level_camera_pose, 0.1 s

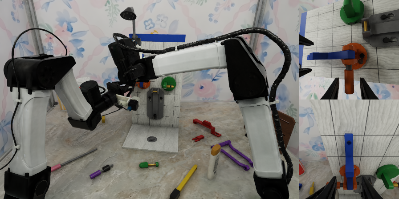R -38 188 714, 14 19 97, 99 0 -14, 41. L -82 261 740, 66 -23 71, 3 96 28, 33. Camera 484, 0 40 92, 100 -1 0
R490547428514519597599500486041 L479565435566477571503596528033

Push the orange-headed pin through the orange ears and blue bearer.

L479565435565476572503596529034
